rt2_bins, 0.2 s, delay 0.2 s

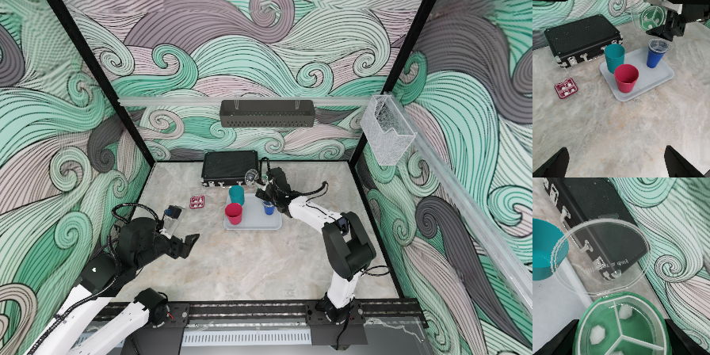R 460 -61 177, 79 34 -51, 61 -50 62, 74. L 200 195 248, 71 -38 -60, -47 -88 0, 87. Camera -122 -56 898, 64 -2 -77, -1 -100 1

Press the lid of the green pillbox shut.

0 134 147 130 118 128 139 80 128 128 128 128 128 128 12
